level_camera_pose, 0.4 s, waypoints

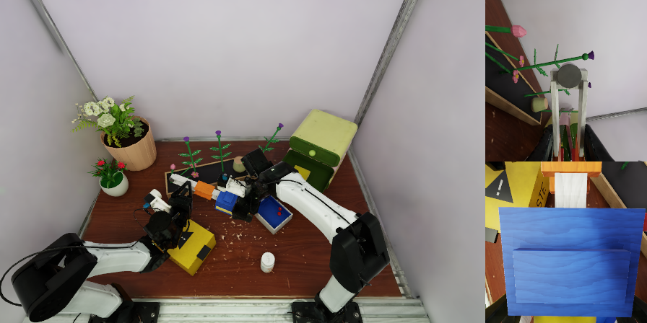R -22 714 406, -46 88 13, 31 2 95, 88. L -195 680 453, 17 -1 99, 18 -98 -4, 30. Camera 877, -1 77 64, 100 2 0
R495679352454588513531502595088 L451670363517499599518402496030

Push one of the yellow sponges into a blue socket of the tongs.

R511656356466592520564507576088 L451670363516499599518402496000
